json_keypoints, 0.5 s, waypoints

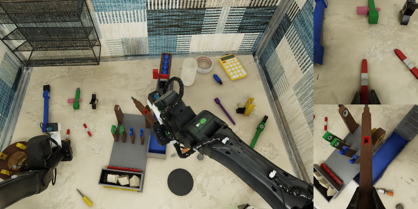R 291 -64 186, 39 35 -85, 50 -86 -12, 18. L 322 308 14, 72 -2 -70, -1 -100 1, 17. Camera 19 -46 827, 49 -2 -87, -5 -100 -1
{"right": {"points": [243.8, -105.4, 288.1, 281.3, -47.8, 188.0, 300.3, -80.0, 183.6]}, "left": {"points": [236.0, 310.4, 97.5, 321.6, 289.8, 13.9, 322.0, 327.0, 13.4]}}

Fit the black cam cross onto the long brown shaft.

{"right": {"points": [243.7, -105.5, 288.0, 285.6, -55.5, 186.8, 295.6, -72.6, 184.5]}, "left": {"points": [241.6, 291.5, 135.5, 325.9, 264.7, 51.1, 327.7, 311.2, 50.9]}}
